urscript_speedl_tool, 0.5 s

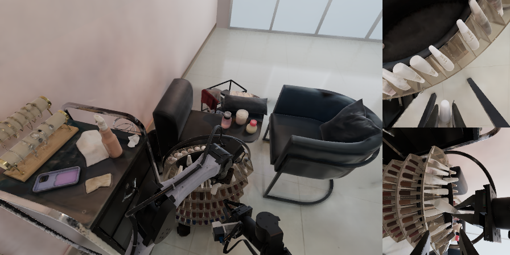R 115 692 277, -54 34 77, 2 -91 41, 32. L 102 717 407, 8 96 28, 92 3 -38, 14. Camera 1111, -1 71 70, 100 2 0

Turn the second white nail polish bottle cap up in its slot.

speedl(in_tool([-0.001, -0.001, -0.001, 0.00, 0.00, 0.01]), a=5) # right
rq_move(168) # right
speedl(in_tool([0.105, 0.071, 0.058, 0.44, 1.00, -1.10]), a=5) # left
rq_move(255) # left
